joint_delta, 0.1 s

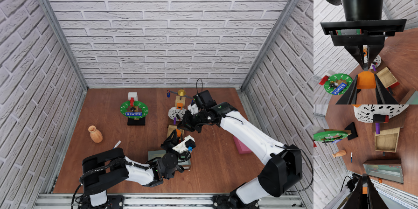R joints 28 89 78 -50 -27 50, 302 -61 207, 17 60 -78, -22 -75 -62, 10. L joints -71 102 40 62 -55 40, 264 -43 199, 96 -28 -1, -22 -74 -63, 33. Camera -108 50 896, 62 0 -79, 0 -100 0

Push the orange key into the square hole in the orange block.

R500500500500500500495 L500500500500500500490
